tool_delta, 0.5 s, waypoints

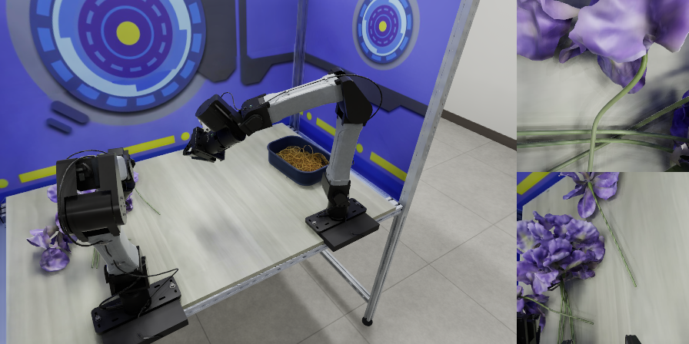R -190 530 835, -73 58 35, 68 63 38, 29. L -440 672 705, -59 80 9, -24 -28 93, 22. Camera 765, 0 58 82, 100 0 0

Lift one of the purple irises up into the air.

R500500500500500500499 L489493560500498505499
